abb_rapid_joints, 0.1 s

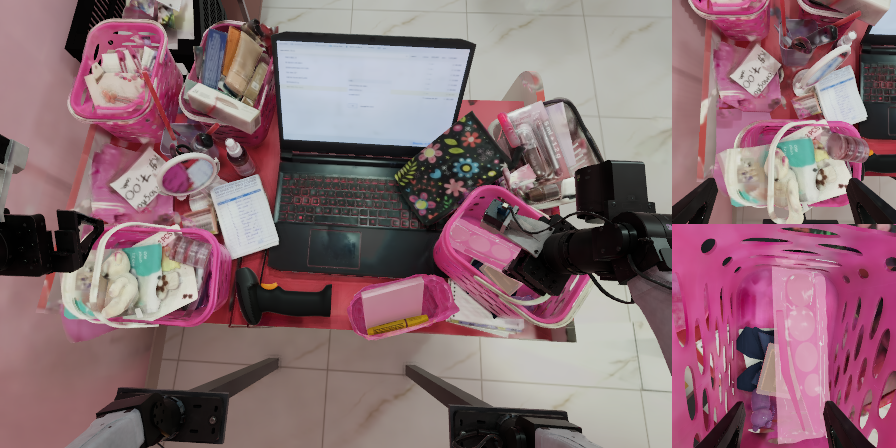R joints -1 88 73 -68 -9 -57, 294 -291 139, 12 15 -98, 83 -56 1, 58. L joints 14 77 97 -83 6 12, 276 358 305, 47 1 -88, 0 -100 -1, 95. Camera 170 -7 735, 28 3 -96, 4 -100 -2
T_ROB_R: MoveAbsJ [-1.5,88.5,73.0,-68.1,-8.7,-56.9], vmax, fine, tool0;
T_ROB_R: g_MoveTo 57.7;
T_ROB_L: MoveAbsJ [13.7,76.7,97.2,-83.1,6.1,12.0], vmax, fine, tool0;
T_ROB_L: g_MoveTo 94.6;

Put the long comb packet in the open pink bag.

T_ROB_R: MoveAbsJ [-2.0,88.1,69.2,-59.3,-9.3,-54.9], vmax, fine, tool0;
T_ROB_R: g_MoveTo 58.0;
